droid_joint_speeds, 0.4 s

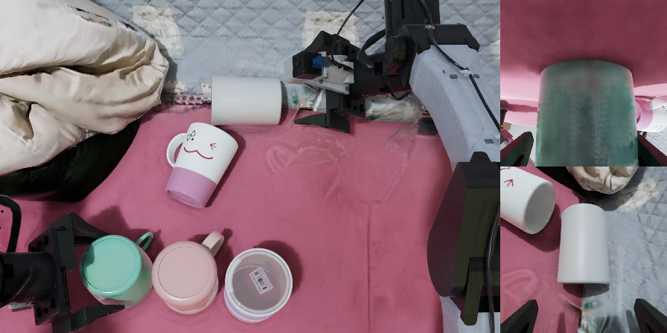R joints 7 140 117 -50 -50 -90, 507 -63 97, 10 78 -62, 95 10 29, 91. L joints 11 72 31 -40 44 -103, 211 172 93, 24 -66 -71, 94 35 0, 91. Camera 108 -23 744, 38 4 -92, 9 -100 0

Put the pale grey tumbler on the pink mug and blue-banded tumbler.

[0.13, 0.10, -0.02, 0.25, 0.02, 0.18, 0.00, 0.01, 0.00, 0.00, -0.01, 0.00, 0.01, 0.00]
